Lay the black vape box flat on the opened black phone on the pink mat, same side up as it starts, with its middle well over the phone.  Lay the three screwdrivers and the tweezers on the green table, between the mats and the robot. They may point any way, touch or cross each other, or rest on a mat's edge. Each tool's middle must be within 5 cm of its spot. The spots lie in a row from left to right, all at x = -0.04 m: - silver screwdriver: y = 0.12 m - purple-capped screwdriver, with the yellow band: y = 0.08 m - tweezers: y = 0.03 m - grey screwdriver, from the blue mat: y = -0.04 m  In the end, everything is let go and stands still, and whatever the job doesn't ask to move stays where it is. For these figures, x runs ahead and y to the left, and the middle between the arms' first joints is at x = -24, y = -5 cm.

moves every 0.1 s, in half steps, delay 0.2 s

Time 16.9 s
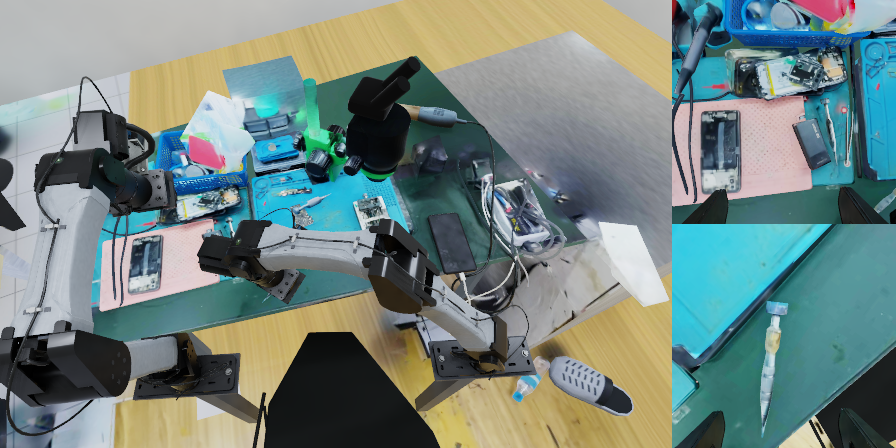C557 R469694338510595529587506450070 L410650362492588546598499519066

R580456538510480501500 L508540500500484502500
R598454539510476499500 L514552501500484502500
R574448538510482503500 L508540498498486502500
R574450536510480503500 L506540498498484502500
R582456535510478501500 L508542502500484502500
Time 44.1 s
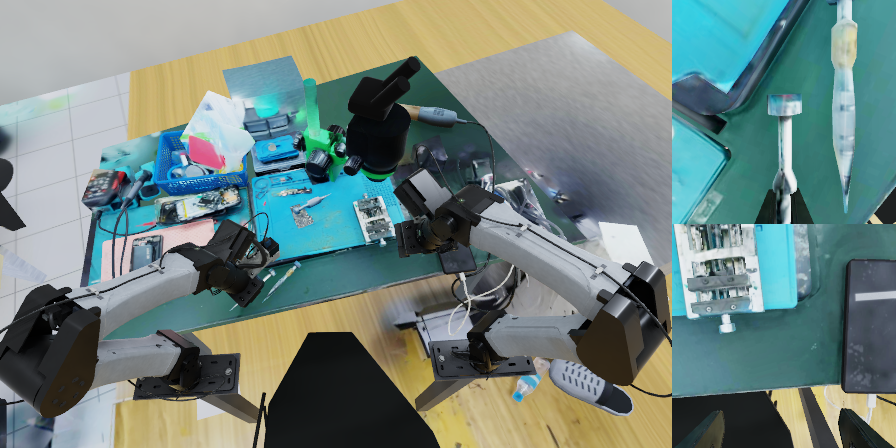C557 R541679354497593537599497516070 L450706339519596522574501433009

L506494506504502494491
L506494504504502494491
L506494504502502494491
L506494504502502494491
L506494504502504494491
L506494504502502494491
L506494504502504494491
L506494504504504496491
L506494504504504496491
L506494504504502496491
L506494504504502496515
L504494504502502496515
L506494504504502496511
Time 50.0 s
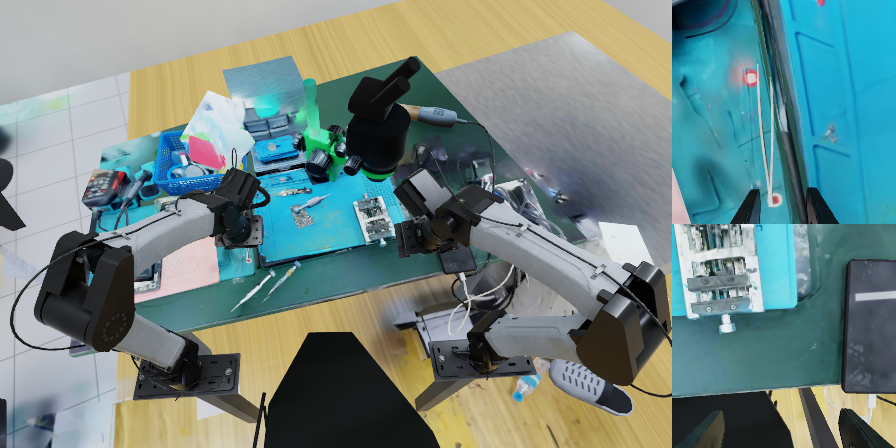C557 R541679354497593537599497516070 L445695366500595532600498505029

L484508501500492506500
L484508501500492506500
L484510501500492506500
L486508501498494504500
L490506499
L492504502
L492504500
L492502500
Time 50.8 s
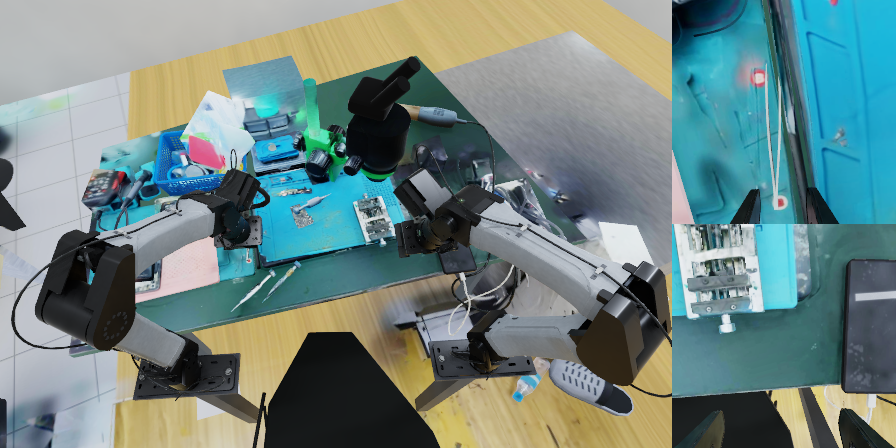C557 R541679354497593537599497516070 L443696366498595532600500507029

L494502500
L494502500
L494502500
L494502500
L494502500
L494502500
L496502500
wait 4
L494514494
L489526489
L487530485
L493528490
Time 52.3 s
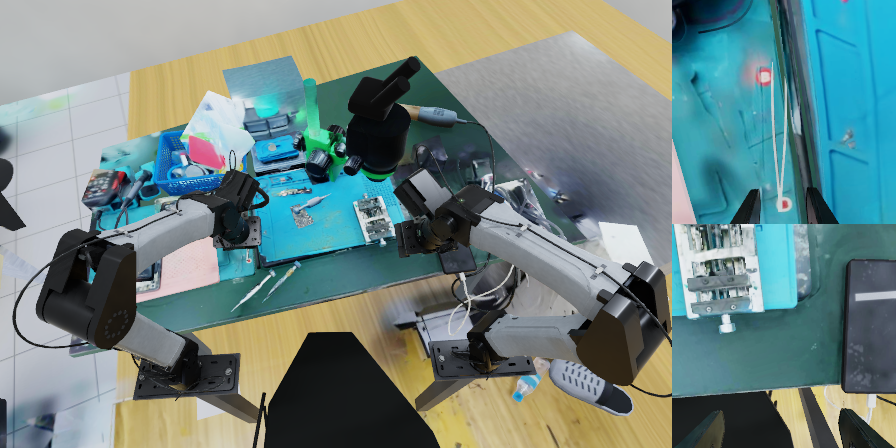C557 R541679354497593537599497516070 L442698365497595532600500509029

L498520498
L502518500
L500520498
L502520498
L502518498
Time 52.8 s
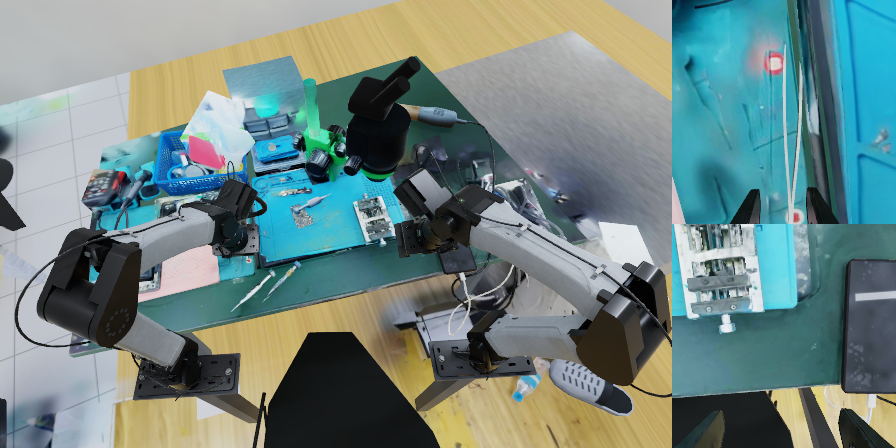C557 R541679354497593537599497516070 L441703364497595532600500510029

L502518500
L502514498
L502508498
L502504498
hold
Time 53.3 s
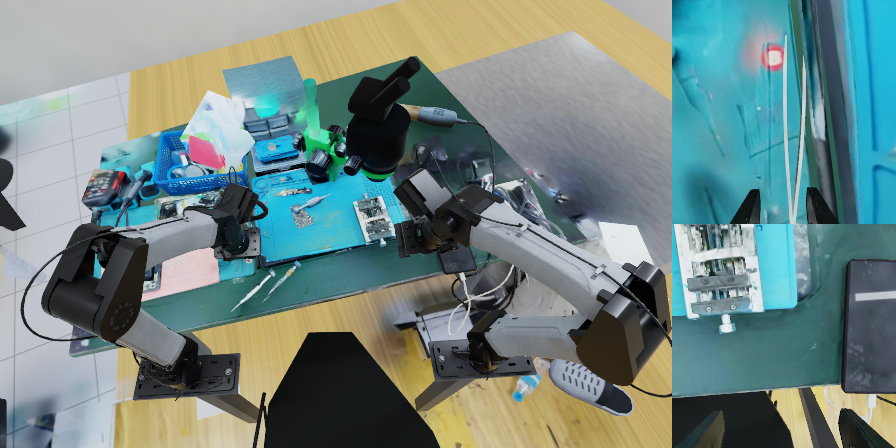C557 R541679354497593537599497516070 L441706364497595531600500510029

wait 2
L502502500502502500471
L502500500502502500471
L502502498500502500491
L504502496500504500494
L504502496500504500494
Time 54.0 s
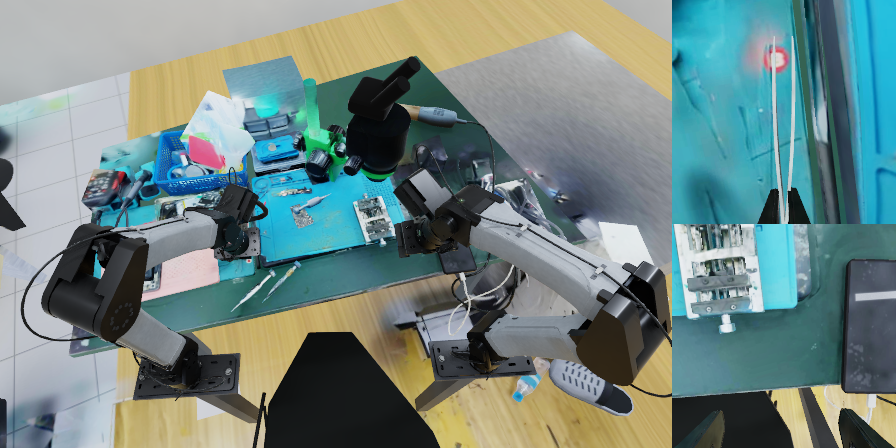C557 R541679354497593537599497516070 L440706364496595532600501510007

L504500496500504500494
L504500496
L504500496
L504502496
L504500498
L502500498
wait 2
L502500498
L502500498
L506472506506502494494
L511444517517500491494
L514416509514510493494
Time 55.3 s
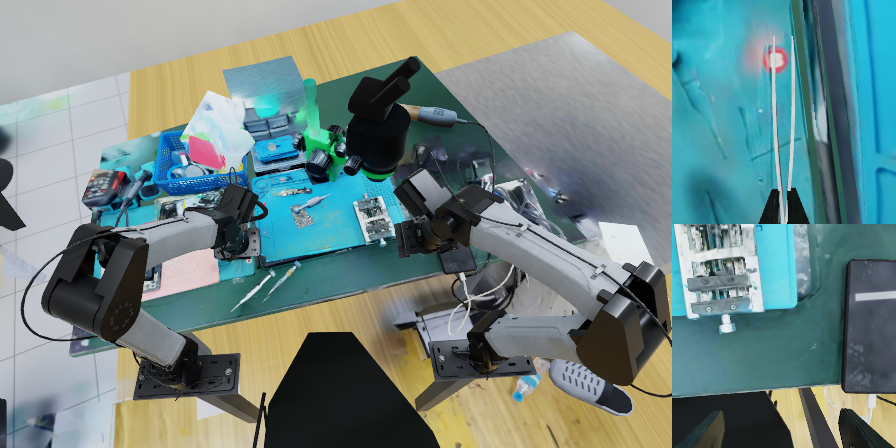C557 R541679354497593537599497516070 L440706364496595532600501509006

L512400497510520495494
L535408488508534494494
L559418485510542493494
L576444472506548494494
L586462465504550496494
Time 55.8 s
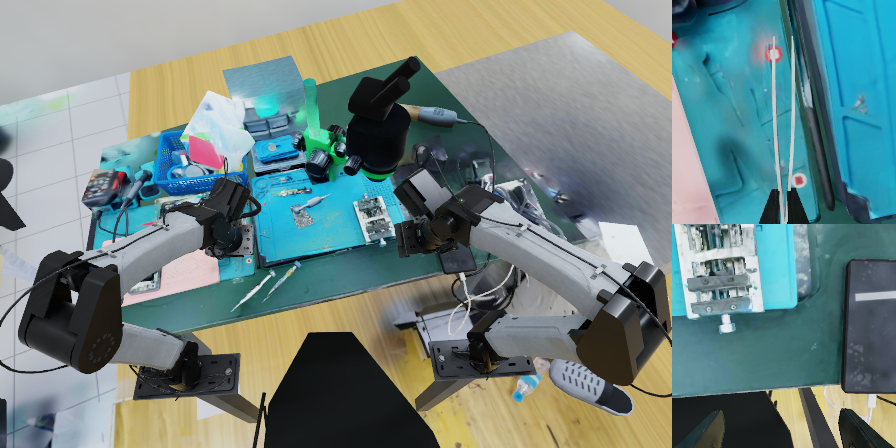C557 R541679354497593537599497516070 L441695360499594534600501500006

L563470481506534494494
L561474477504532494494
L566476468504536496494
L556478473504530496494
L558480471502532496494
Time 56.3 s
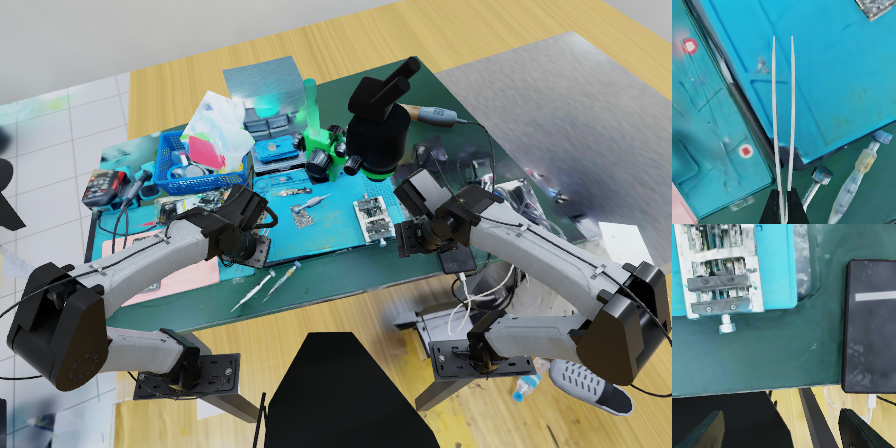C557 R541679354497593537599497516070 L453692353508594532596501474006

L564484461500536498495
L554484469500528498495
L556488469502530496495
L564492463500534498495
L554490473500528498495
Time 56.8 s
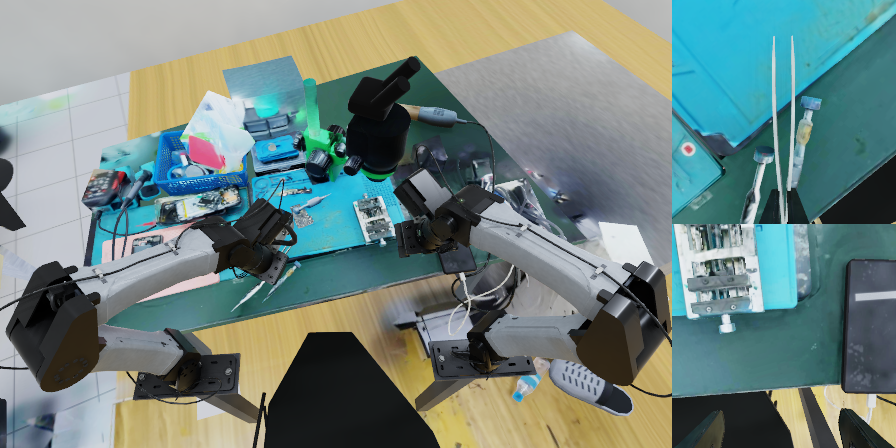C557 R541679354497593537599497516070 L463692345514595529588501453006

L543514482500528498495
L534526492500530496495
L529534486498530498495
L515542481496524502495
L513534487496516500495
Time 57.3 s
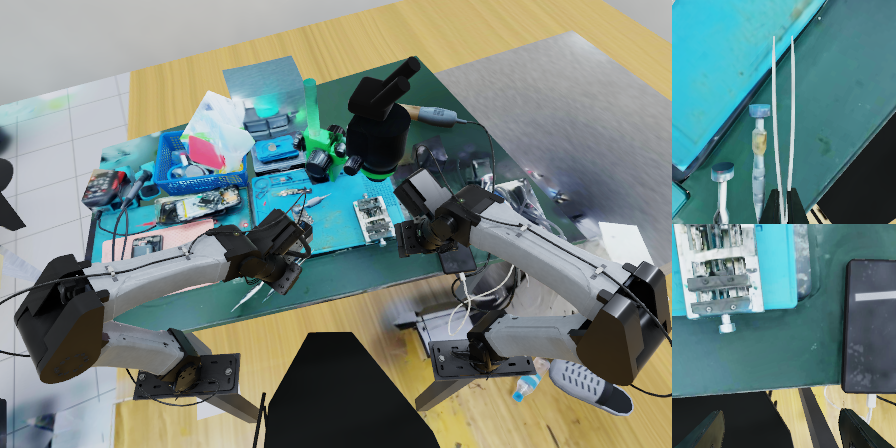C557 R541679354497593537599497516070 L471695341519594527579502439006

L511530489496510498495
L509524490498506498495
L508520492
L508518492
L508518492
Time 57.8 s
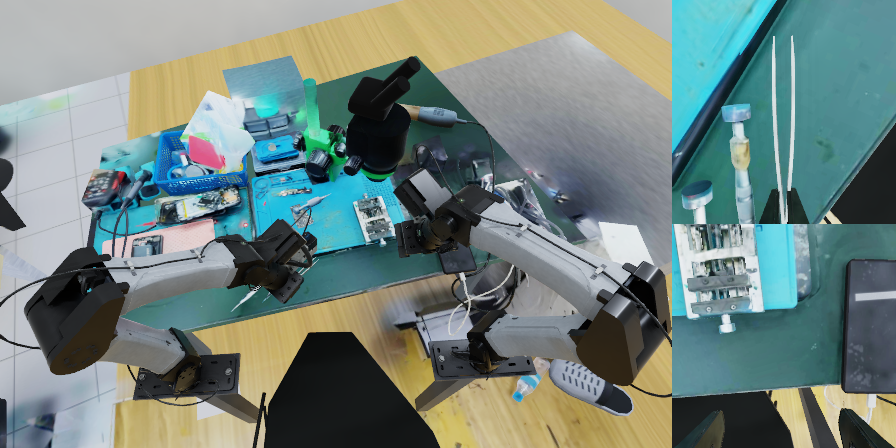C557 R541679354497593537599497516070 L472702340520595525575502433006

L508516492
L508516492
L510508495
L508504494
L510500495
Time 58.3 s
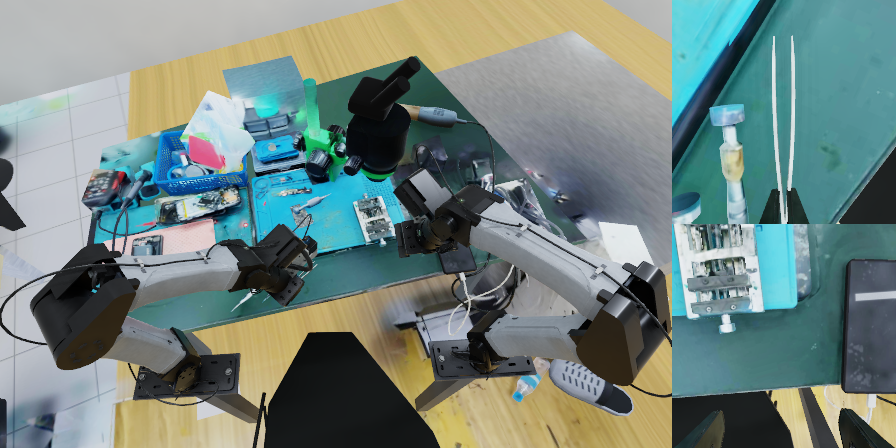C557 R541679354497593537599497516070 L471705340520595525575502433006

L510500495
L510500495
L510500495
L510500495
L510498495
L508498496
L506498498
L506498498
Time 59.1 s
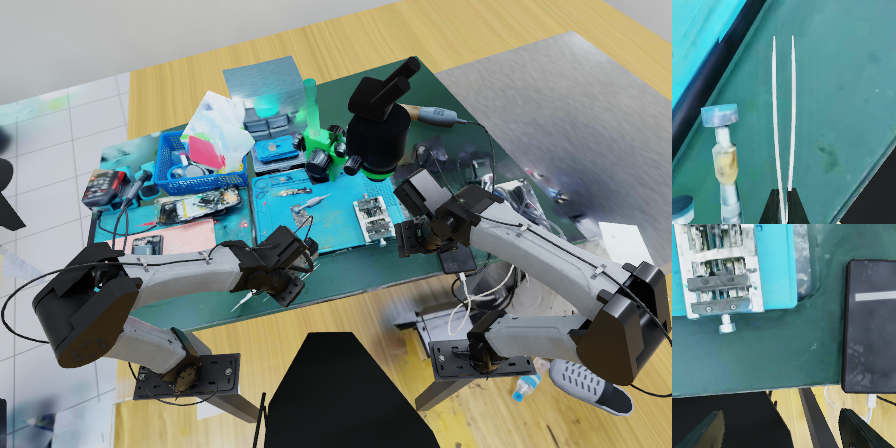C557 R541679354497593537599497516070 L472706339520595525574502433006

L506498498
L506498498
L506498498
L506498498
L504498500
L504498500
L502498500
L502496502
hold
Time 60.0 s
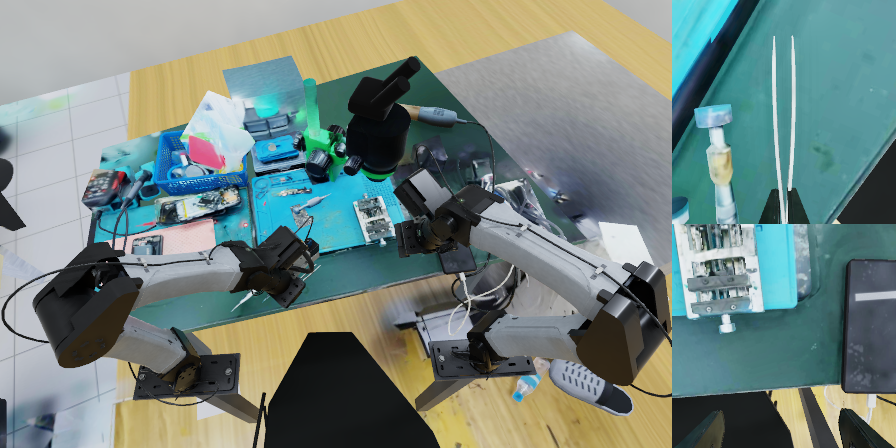C557 R541679354497593537599497516070 L472706339521595524574501432006

hold
L502498502
L502496502500500500515
L502496502500500500515
L502496502500500500511
L502496502
L502496502
L502496502
L504496502
L504496504
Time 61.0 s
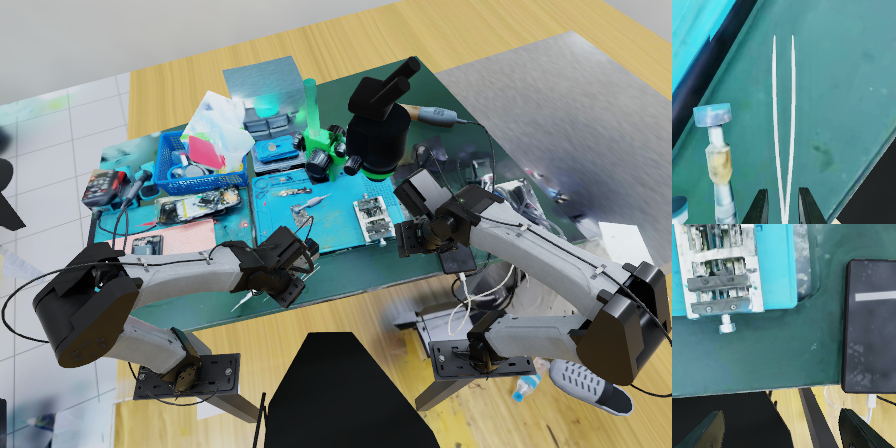C557 R541679354497593537599497516070 L472706339521595524574501432020

L504496504
L504494504
L504494504
L504494504
L504494504
L504494504
L504494504
L513466511507500490500
L521438517511500483500
L511404523517504477518
L497384524521506475518
L483408547521508475508
L480438569521510477500
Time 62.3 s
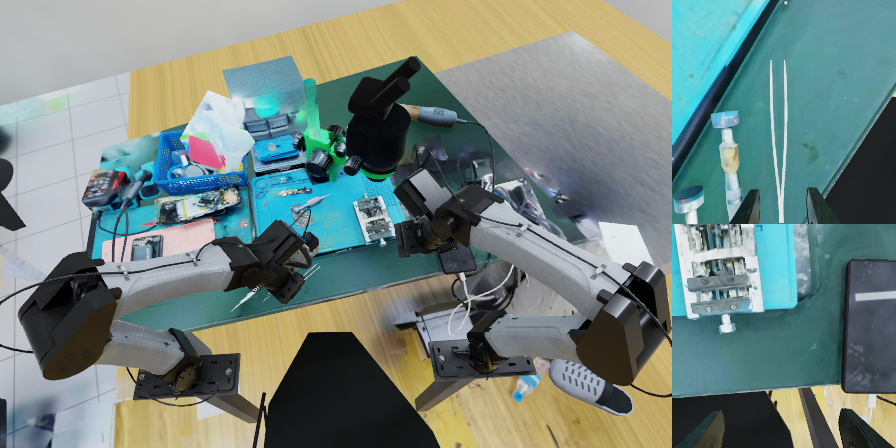C557 R541679354497593537599497516070 L473697340527592527572499431033

L476466575519512483500
L480474573519516483500
L482476577519518481500
L482482575517518483500
L484480575517518483500
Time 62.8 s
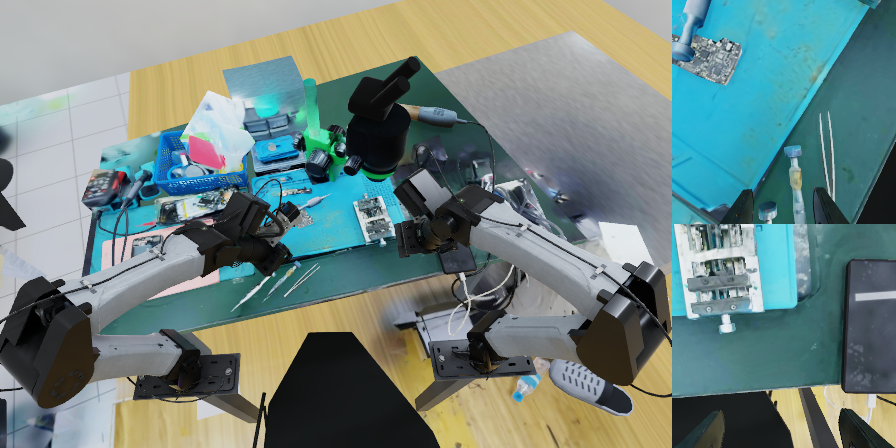C557 R541679354497593537599497516070 L468687354540583539571498430037

L484476577519520481500
L484476577519518479500
L494486572519518479500
L503494560517518481500
L507498550513516483500
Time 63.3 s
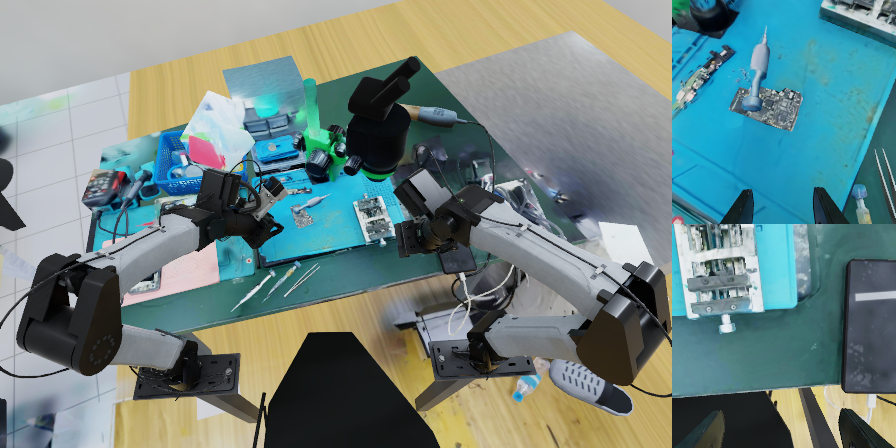C557 R541679354497593537599497516070 L463685371552573545566499425037

L506498542511512487500
L504494532509508488500
L507498522506506492500
L507502516504504494500
L507504514
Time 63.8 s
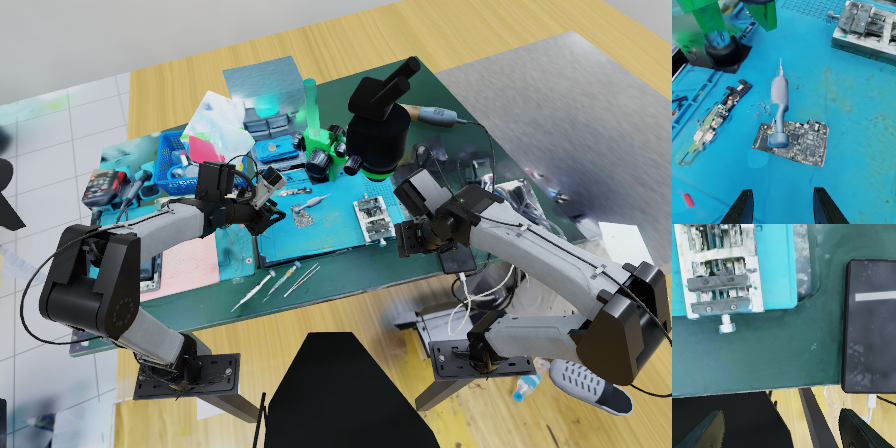C557 R541679354497593537599497516070 L464686380560565545561499420037

L509504515
L509504515
L509504515
L511504513
L510500509
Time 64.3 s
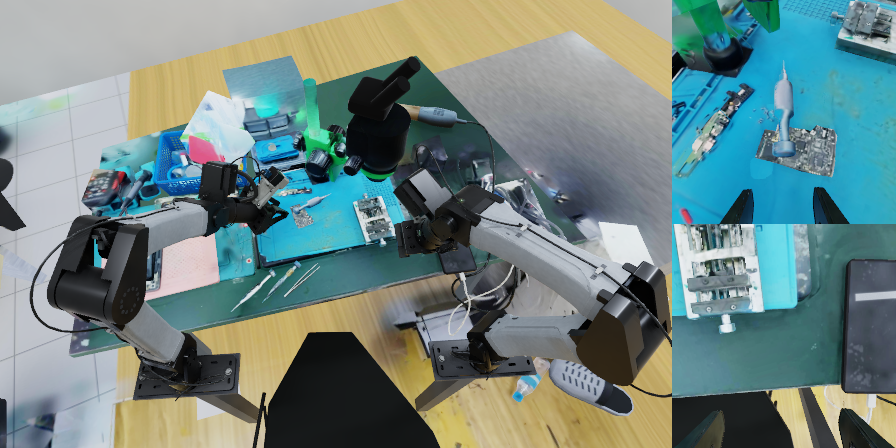C557 R541679354497593537599497516070 L465688383561564546560499420037

L508496506
L504494506
L504494506
L504494506
L504494506
L504494506
L504496504
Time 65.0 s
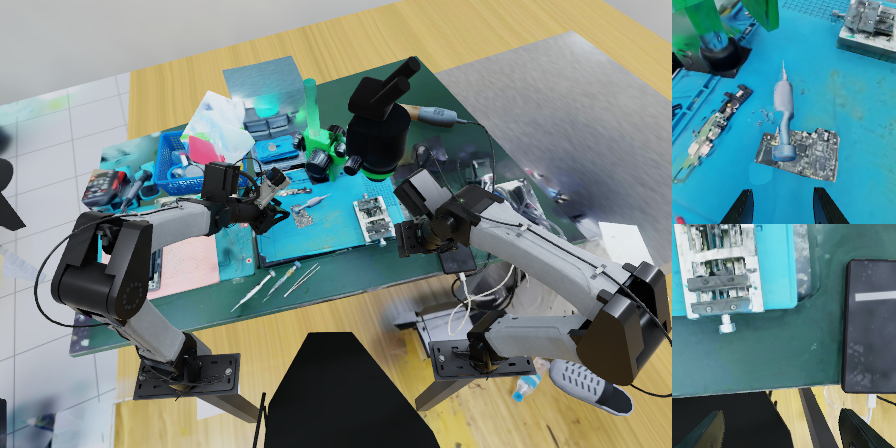C557 R541679354497593537599497516070 L466689383562564545559500420037

L504496502
L502498502
hold
hold
hold
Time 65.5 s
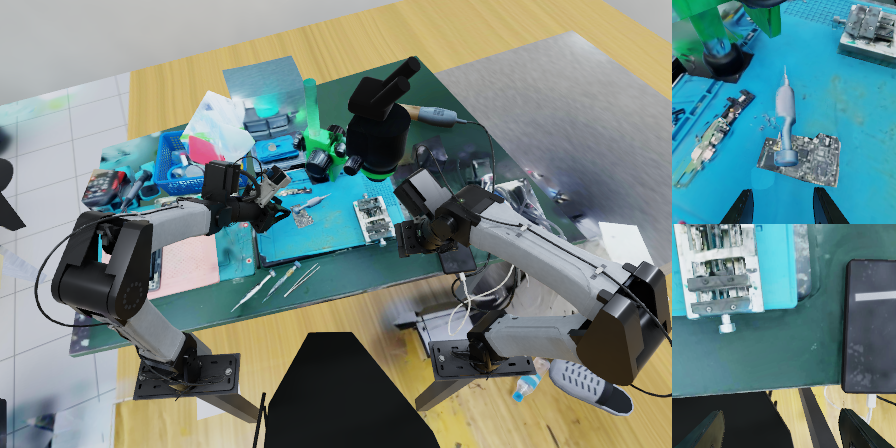C557 R541679354497593537599497516070 L466689384562563546560500420037

hold
L514514507
L525524511
L528530510
L518530509
L511522513
L509518515
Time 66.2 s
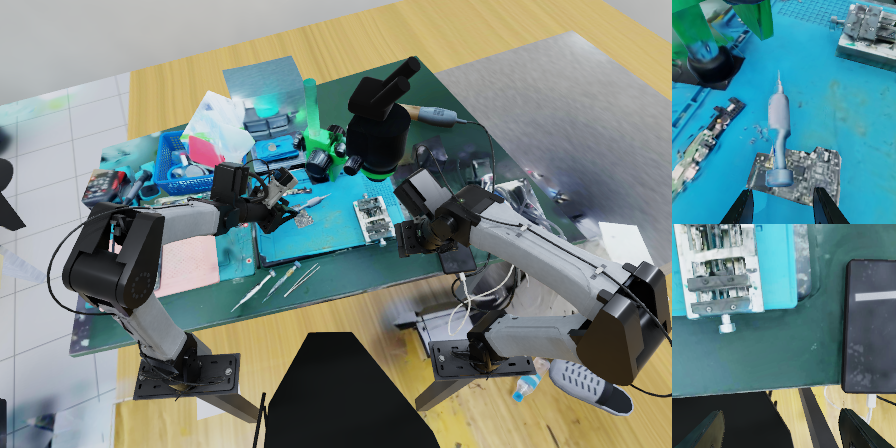C557 R541679354497593537599497516070 L470692385563563545559499419037

L507516510
L507514510
L504512508
L504512508
L504512508
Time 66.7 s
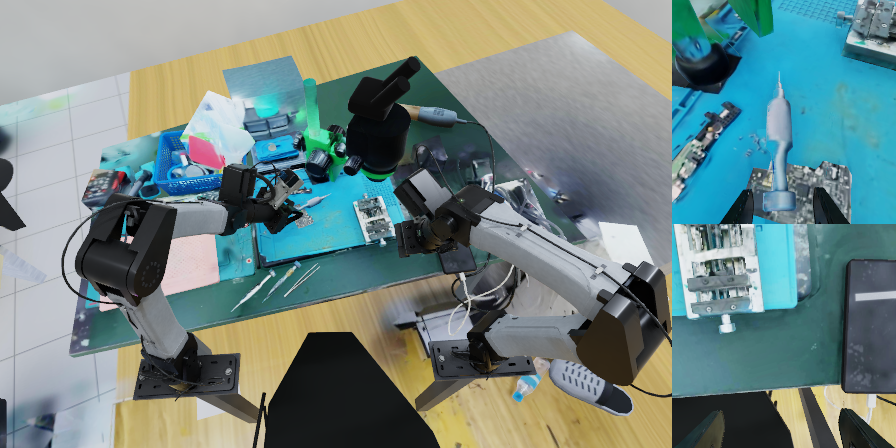C557 R541679354497593537599497516070 L473696387563563545559499419037

L506512506
L502508504
L498506504
L498504504
L498504502
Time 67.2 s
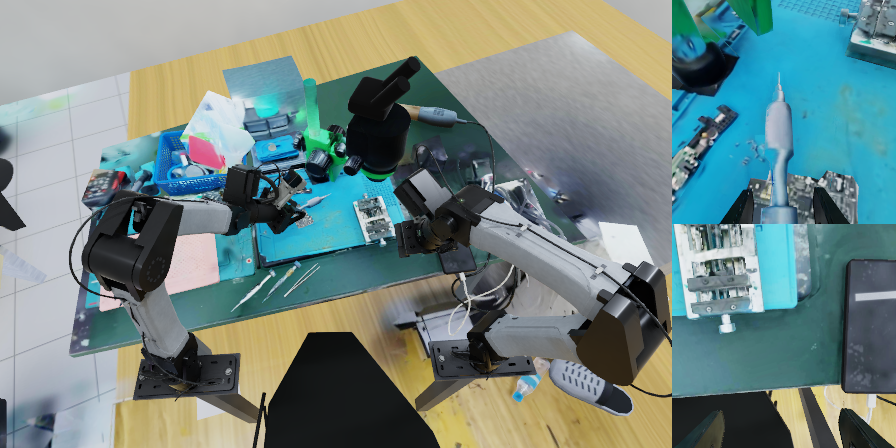C557 R541679354497593537599497516070 L474697388563563545559499419037

L496504502
L496504502
L496504502
L496504502
L496504502
L496504502
L498504500
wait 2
L500504498
L500504498
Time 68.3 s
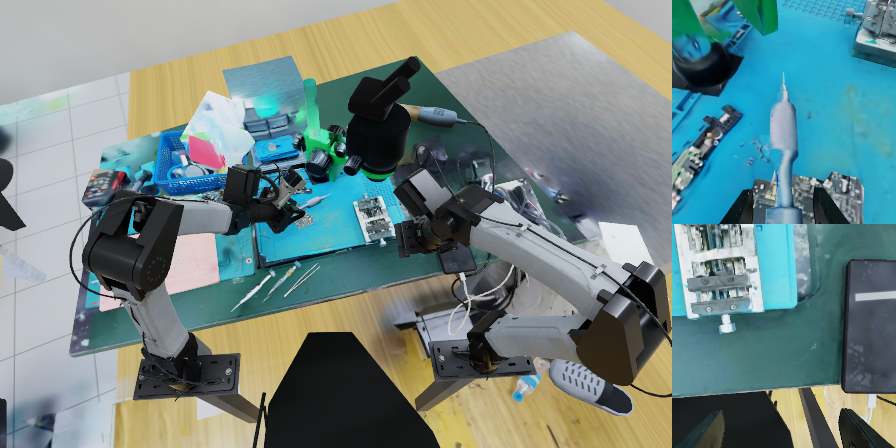C557 R541679354497593537599497516070 L474697389562563546560500420037

L500502498498498500463
L500502498498498500463
L500502496498500500485
L500502496500500500485
L500502496500500500485
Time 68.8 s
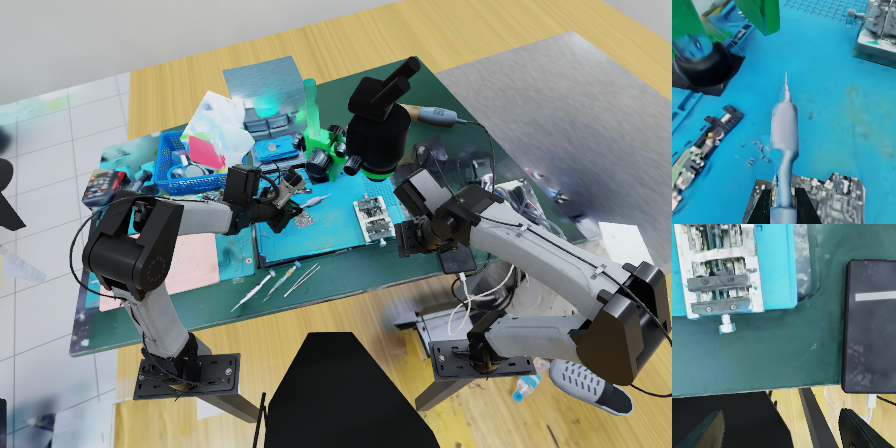C557 R541679354497593537599497516070 L474697389562563547560499420015

L500502496
L500504494
L500504494
L500504494
L500504494
L500504494
L500504494
L500504494
L500504494
L500504494
L504476504506500494490
L509446513513500491490
L513430517517502489490
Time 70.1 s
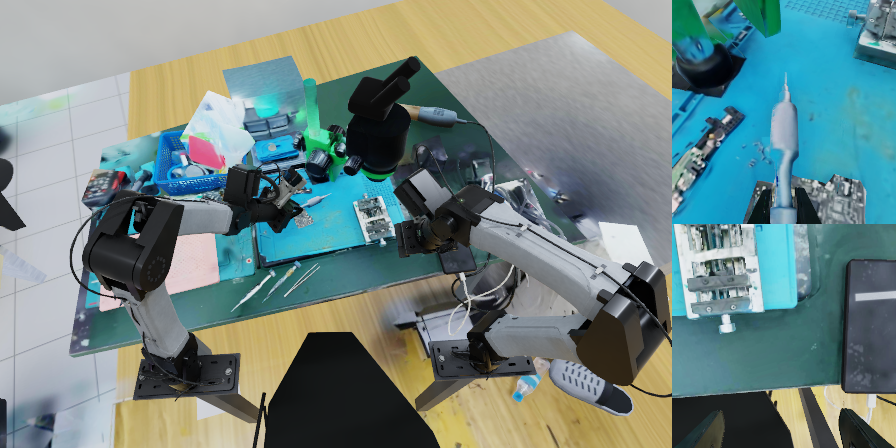C557 R541679354497593537599497516070 L474697390562563547561500421015

L517414521521502485490
L492402492517502489490
L466398460510500493490
L470416434506500496490
L482446425
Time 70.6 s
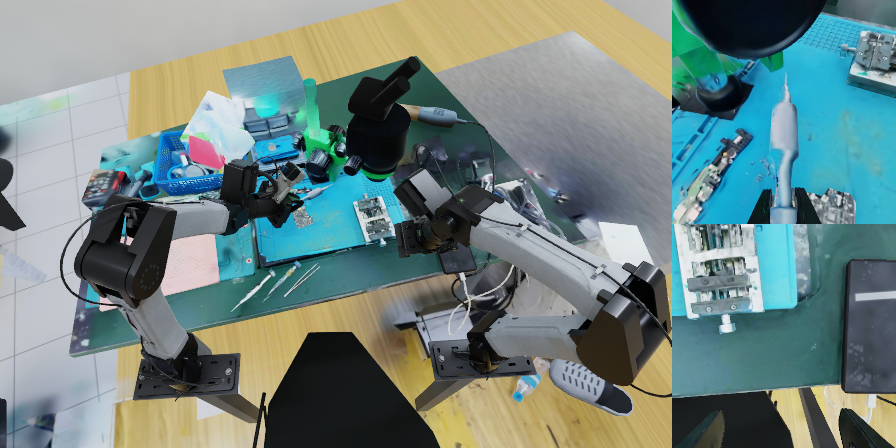C557 R541679354497593537599497516070 L474689389564558550561501421015

L494478424500498500490
L506500422496496502490
L518502425496494504490
L520506427498492504490
L518506431498490504490
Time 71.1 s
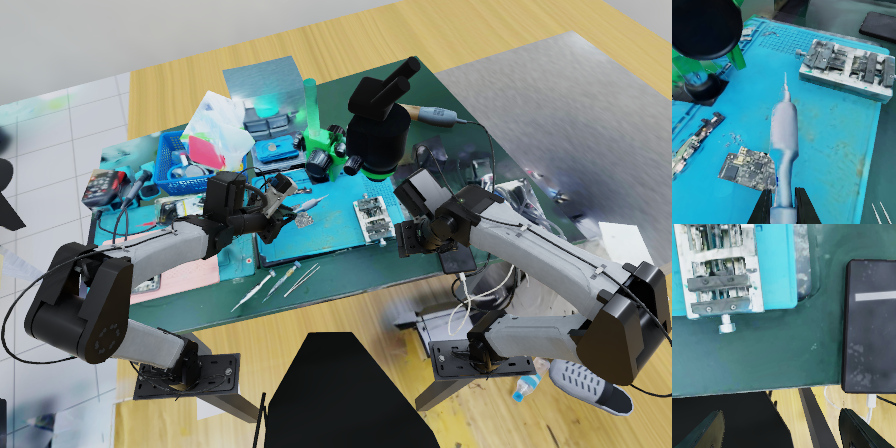C557 R541679354497593537599497516070 L473681373565557550560502420015

L514508433498488504490
L513506437498488504490
L514510435496486504490
L514512435496486504490
L512514437496484504490
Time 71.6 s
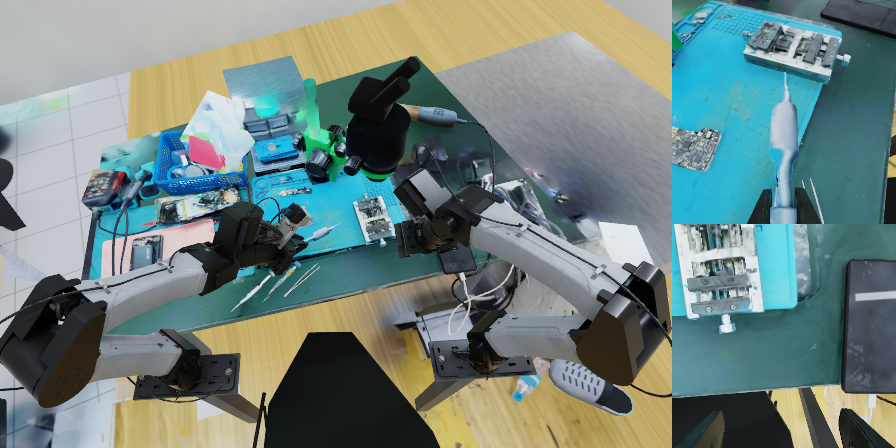C557 R541679354497593537599497516070 L481684355565560548559501419015

L505532452498484504490
L500546468498482504490
L495554480498482504490
L493542490498484506490
L488536499500488504490
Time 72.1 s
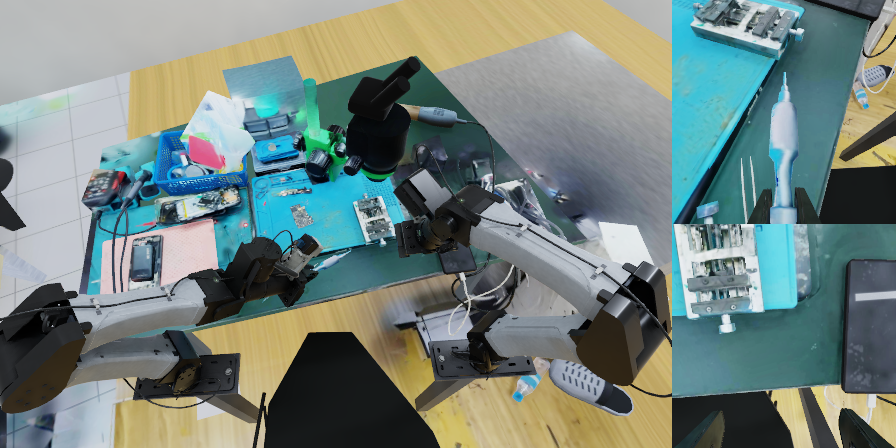C557 R541679354497593537599497516070 L486690341563562546560499420015

L489528509502490502490
L490532507502492502490
L490530505500494504490
L490524503
L492520506
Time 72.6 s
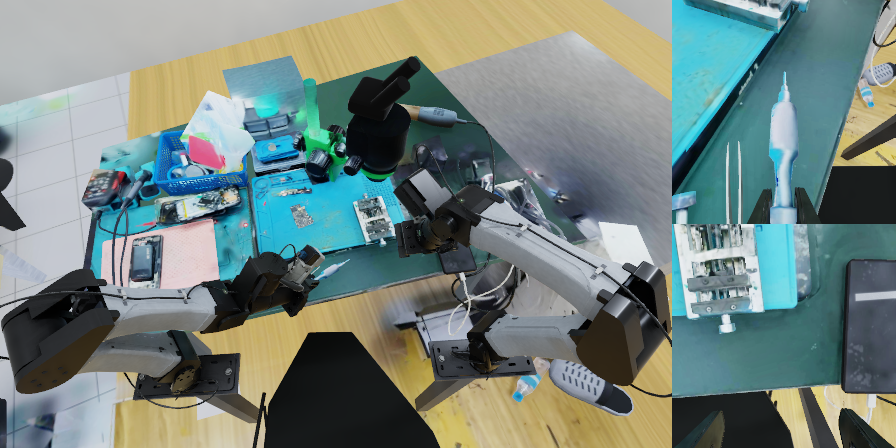C557 R541679354497593537599497516070 L486698340561563548563499422015

L492518506
L492518506
L492518504
L492510506
L492506506
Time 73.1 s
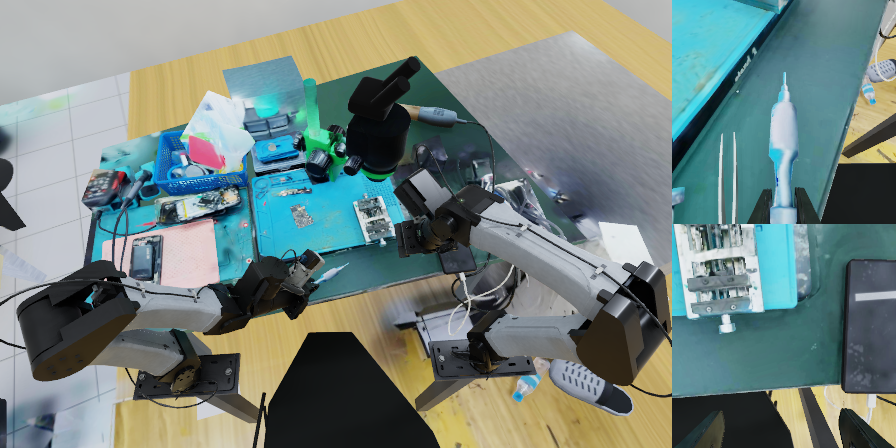C557 R541679354497593537599497516070 L485702340561563548563499422015

L494500506
L494500506
L494500506
L494500506
L494500506
L494500506
L496500506
L496498506
L498498504
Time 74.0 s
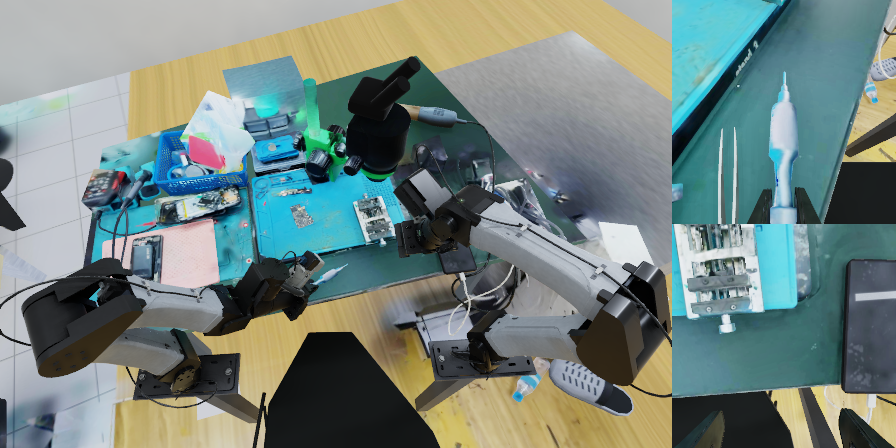C557 R541679354497593537599497516070 L485703340560564549564499423015

hold
hold
L498498502502500500515
L498498502502500500515
L498498502502500500512
hold
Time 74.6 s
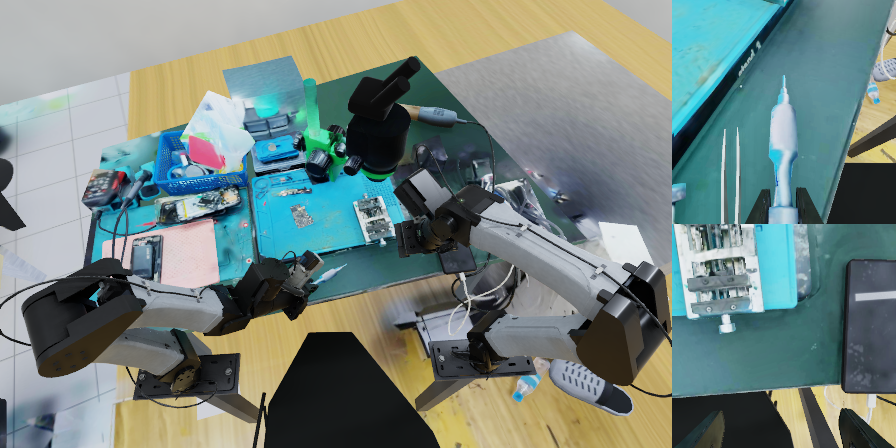C557 R541679354497593537599497516070 L485703340559564549564500423023

hold
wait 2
L510470509506500492500
L517440513511500485500
L514414509500500498540
L504400504485500515540
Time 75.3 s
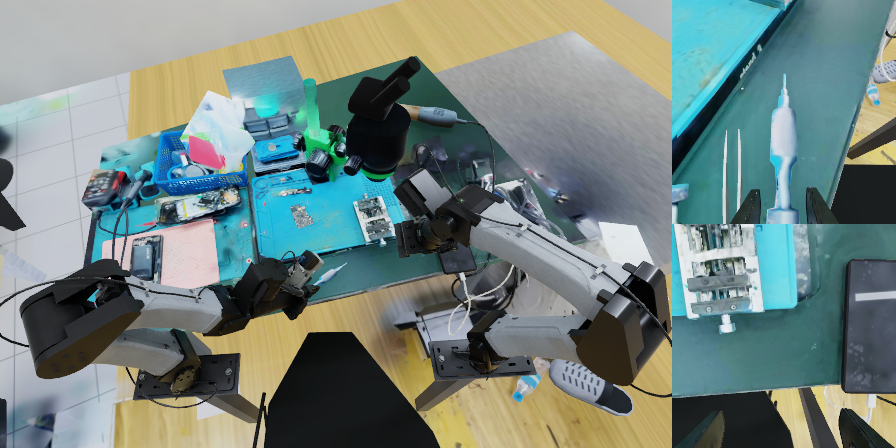C557 R541679354497593537599497516070 L485701340560562550564500423029

L508372508483500517519
L513354515485500513500
L485376511483500517500
L464398508481500519500
L468428506489504509500
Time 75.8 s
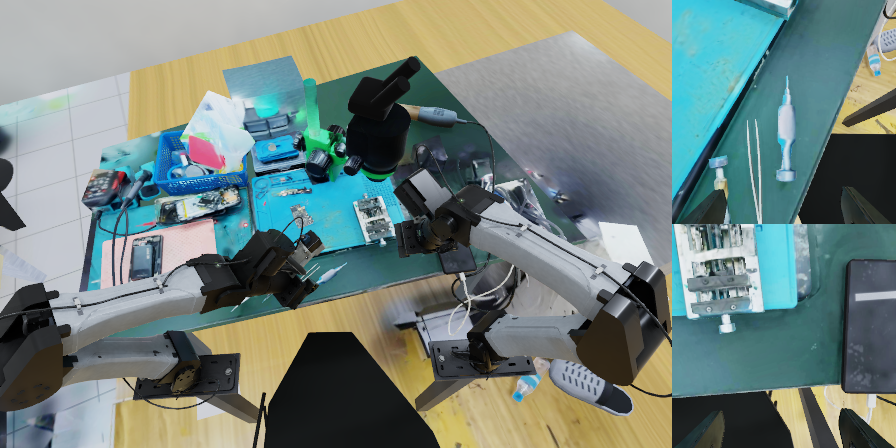C557 R541679354497593537599497516070 L481685338545580540565501424069

L486450507498506498500
L492470502500508496500
L492474500500506496500
L494474502500506496500
L494474502500504496500
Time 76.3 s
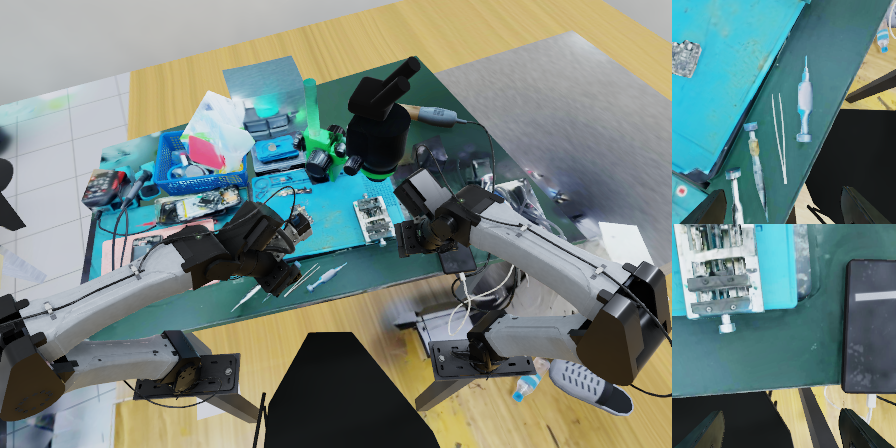C557 R541679354497593537599497516070 L473677339537586534566502425069

L494476502500504496500
L498474502500504494500
L502476502500504494500
L506478502500504494500
L508478502500504494500
